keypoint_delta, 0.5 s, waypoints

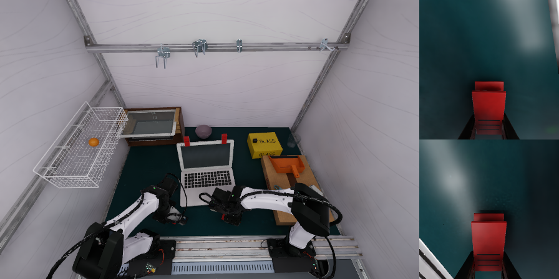R 104 867 255, 1 100 -1, 31 0 95, 26. L -206 869 265, -1 100 -1, -43 -1 -90, 27. Camera 890, 0 75 66, 100 0 0

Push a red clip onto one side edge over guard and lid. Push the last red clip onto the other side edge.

R543456539452485607431473558 L486453530523485630494467580
